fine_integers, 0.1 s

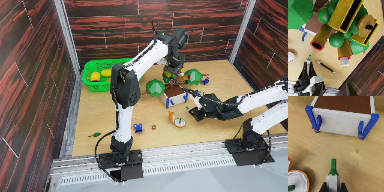R 200 -83 69, 70 36 -62, 44 -90 -3, 18. L 282 -3 278, 35 -38 -86, 65 -56 51, 35. Camera -462 256 835, 72 -9 -68, -12 -99 0
19999,-8298,6857,-25780,-5807,-12360,1765,28152,-349,27795,23836,10749,2217,3492

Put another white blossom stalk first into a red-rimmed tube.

18337,-10748,9370,-26820,-7266,-12028,244,26910,3443,24790,25314,9938,2927,3612
